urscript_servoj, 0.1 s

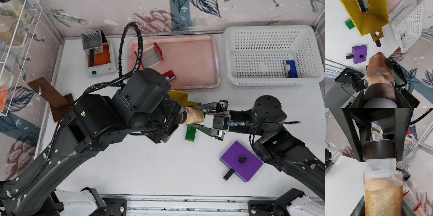R joints 32 67 38 24 -48 -30, 230 -17 297, 17 98 -5, 89 -13 43, 40. L joints -52 85 106 -73 4 -108, 208 19 353, 32 -53 -78, 72 -40 57, 41. Camera -11 7 905, 40 8 -91, 2 -100 -8
servoj([0.5637, 1.1684, 0.6621, 0.4212, -0.8407, -0.5205]) # right
rq_move(147) # right
servoj([-0.8999, 1.4750, 1.8461, -1.2708, 0.0703, -1.8936]) # left
rq_move(145) # left

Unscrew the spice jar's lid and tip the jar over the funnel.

servoj([0.5638, 1.1684, 0.6621, 0.4212, -0.8387, -0.5205]) # right
rq_move(255) # right
servoj([-0.9006, 1.4833, 1.8266, -1.2496, 0.0701, -1.8752]) # left
rq_move(255) # left
